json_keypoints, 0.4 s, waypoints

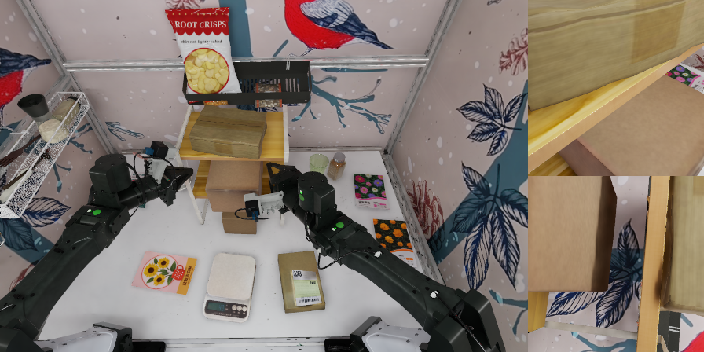R 350 -74 319, 84 51 -19, 16 9 98, 50. L 357 137 327, 67 -71 -24, -73 -69 1, 0. Camera -128 -56 876, 65 0 -76, -1 -100 -1
{"right": {"points": [249.3, -135.2, 341.9, 344.5, -77.7, 284.8, 356.0, -71.1, 353.8]}, "left": {"points": [277.3, 221.6, 355.0, 349.9, 129.8, 326.8, 364.4, 143.5, 326.6]}}

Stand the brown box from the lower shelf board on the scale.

{"right": {"points": [248.7, -141.3, 307.7, 344.5, -89.0, 246.4, 357.0, -79.0, 316.0]}, "left": {"points": [281.6, 221.6, 328.7, 360.2, 135.1, 299.6, 373.9, 149.7, 300.2]}}
